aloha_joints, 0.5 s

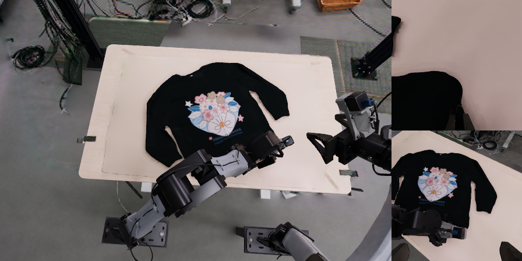R joints -31 75 89 -80 -44 -55, 279 -260 345, 62 44 -65, 57 -82 -1, 91. L joints -55 129 76 6 2 11, 313 -222 22, 38 -58 -72, -89 -43 -12, 9. Camera 56 45 880, 34 1 -94, 6 -100 1
[-0.954, 2.246, 1.327, 0.112, 0.029, 0.200, 0.10, -0.543, 1.302, 1.558, -1.389, -0.773, -0.963, 0.99]

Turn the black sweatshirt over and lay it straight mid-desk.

[-0.889, 2.065, 1.038, 0.186, 0.289, 0.494, 0.00, -0.543, 1.302, 1.558, -1.389, -0.773, -0.963, 1.00]
